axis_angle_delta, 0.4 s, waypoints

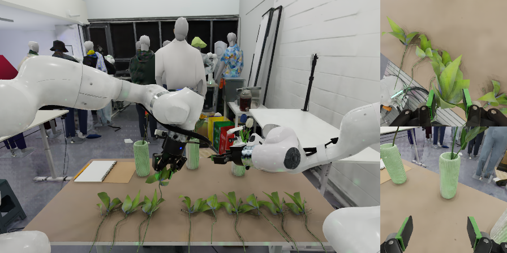R 531 -145 178, 75 57 -35, 60 -80 -1, 83. L 391 84 161, -4 36 -93, 51 -79 -33, 43. Camera -304 -32 606, 94 1 -33, 1 -100 -1

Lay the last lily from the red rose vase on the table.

right position: -2.0 -7.9 2.2; rotation: -0.10 0.93 0.35 0.2
left position: -1.5 -1.6 -6.6; rotation: 0.53 0.41 0.74 9.8; gripper: 0.3
